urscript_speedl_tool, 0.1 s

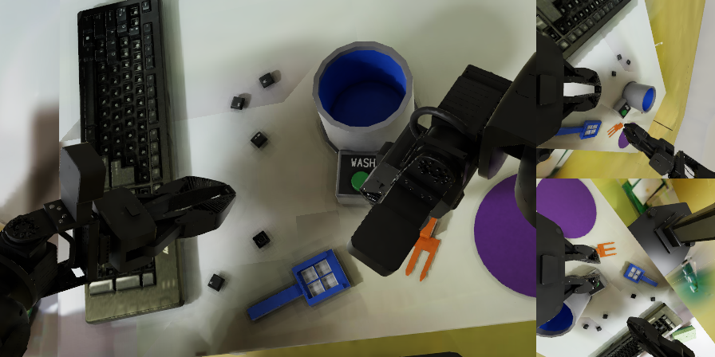R -33 780 201, -31 95 -2, -78 -24 58, 24. L -235 787 233, 68 60 42, 64 -20 -75, 15. Camera 849, -21 93 30, 98 22 0

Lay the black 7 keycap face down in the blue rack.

speedl(in_tool([0.111, 0.167, 0.002, -1.11, 0.50, 0.70]), a=5) # right
rq_move(202) # right
speedl(in_tool([0.062, -0.007, -0.074, -0.42, 0.75, -0.96]), a=5) # left
rq_move(227) # left
